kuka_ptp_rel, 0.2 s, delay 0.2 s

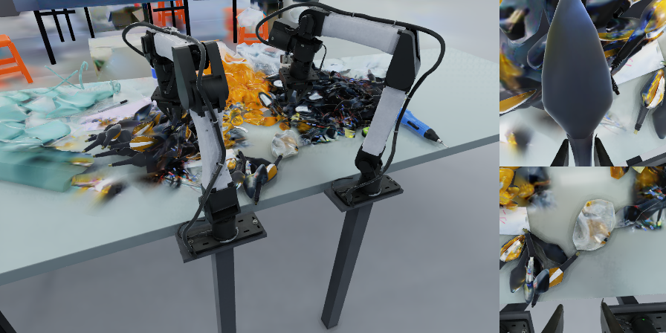R joints 38 84 90 -85 9 43, 236 -81 232, 25 1 -97, -10 -99 -3, 31. L joints 7 101 96 -78 6 37, 351 254 179, 14 -9 -99, -50 -86 0, 20. Camera -594 414 678, 74 -32 -59, -39 -92 1

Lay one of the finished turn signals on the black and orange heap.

R: PTP_REL {A1 2.75, A2 2.76, A3 0.24, A4 0.74, A5 -0.32, A6 3.73}
R: GRIP(29.7)
L: PTP_REL {A1 1.77, A2 4.26, A3 5.42, A4 -1.01, A5 -0.07, A6 -1.85}
L: GRIP(0.0)
